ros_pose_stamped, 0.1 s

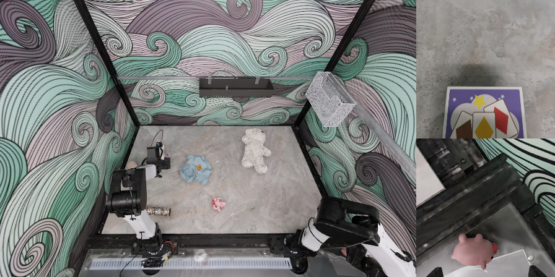R -49 -528 70, 41 -32 -85, -56 -83 4, 66. L 422 329 36, 68 0 -74, 1 -100 1, 55. Camera -120 74 881, 64 -1 -76, -1 -100 0
right_pose: {position: {x: -0.0490, y: -0.5279, z: 0.0701}, orientation: {x: 0.923, y: -0.274, z: 0.253, w: 0.098}}
right_gripper: {position: 0.0665}
left_pose: {position: {x: 0.4215, y: 0.3293, z: 0.0362}, orientation: {x: 0.931, y: 0.007, z: 0.364, w: 0.002}}
left_gripper: {position: 0.0548}

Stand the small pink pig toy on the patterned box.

right_pose: {position: {x: -0.0411, y: -0.5334, z: 0.0632}, orientation: {x: 0.904, y: -0.268, z: 0.307, w: 0.131}}
right_gripper: {position: 0.0656}
left_pose: {position: {x: 0.4166, y: 0.2984, z: 0.0816}, orientation: {x: 0.925, y: -0.002, z: 0.381, w: 0.003}}
left_gripper: {position: 0.0500}
